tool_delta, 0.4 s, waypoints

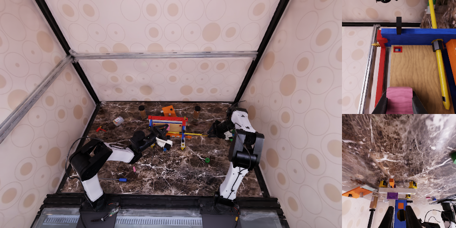R 228 770 478, -55 83 8, -10 2 -99, 16. L -36 702 483, 75 -1 66, 1 100 0, 30. Camera 885, -1 77 64, 100 1 0

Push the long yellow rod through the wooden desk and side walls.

R496501501500500500513 L502500500500501500470
